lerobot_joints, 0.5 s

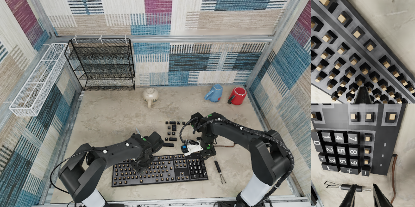R joints 28 99 67 -67 -3 -65, 225 -172 59, -18 -3 -98, 98 5 -18, 26. L joints -45 94 54 -51 0 -93, 183 120 29, -2 2 -100, 74 -67 -3, 0. Camera -117 55 899, 63 0 -78, -2 -100 -2
{"right_j1.pos": 28.4, "right_j2.pos": 98.9, "right_j3.pos": 66.6, "right_j4.pos": -67.0, "right_j5.pos": -2.6, "right_j6.pos": -64.7, "right_grip.pos": 28, "left_j1.pos": -45.5, "left_j2.pos": 94.0, "left_j3.pos": 54.0, "left_j4.pos": -51.3, "left_j5.pos": -0.5, "left_j6.pos": -93.0, "left_grip.pos": 0}

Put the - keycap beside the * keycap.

{"right_j1.pos": 28.9, "right_j2.pos": 99.6, "right_j3.pos": 62.5, "right_j4.pos": -61.5, "right_j5.pos": -3.8, "right_j6.pos": -63.6, "right_grip.pos": 29, "left_j1.pos": -45.6, "left_j2.pos": 95.9, "left_j3.pos": 51.9, "left_j4.pos": -46.0, "left_j5.pos": -0.4, "left_j6.pos": -92.6, "left_grip.pos": 0}
